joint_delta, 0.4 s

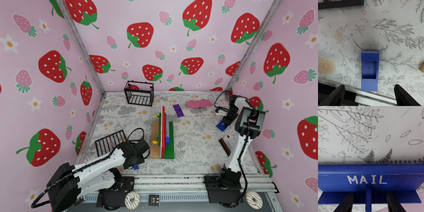R joints -20 133 105 -67 8 -60, 390 -471 23, -12 -11 -99, 65 -76 0, 47. L joints -50 60 32 -60 -8 -70, 107 209 56, 11 5 -99, 34 -94 -1, 70. Camera -117 65 878, 62 -1 -78, -1 -100 0

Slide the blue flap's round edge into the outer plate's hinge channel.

R500502503492500500499 L500500500500500500499
